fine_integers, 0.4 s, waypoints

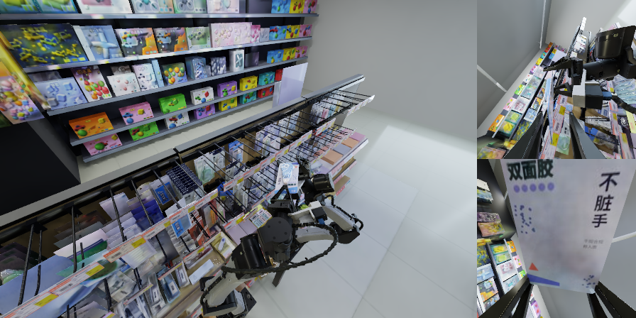R 107 -129 671, 37 46 81, -74 -38 55, 70. L 33 -29 642, 51 -85 11, -30 -30 -91, 40. Camera -133 322 1082, 58 -51 -64, -66 -75 0
10709,-12916,67113,1273,7492,20336,7015,3275,-2854,64179,-9497,18116,-22723,3952

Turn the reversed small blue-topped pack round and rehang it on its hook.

11032,-12964,66949,1451,7486,20287,6394,3525,-2415,64335,-9549,18109,-22838,3800
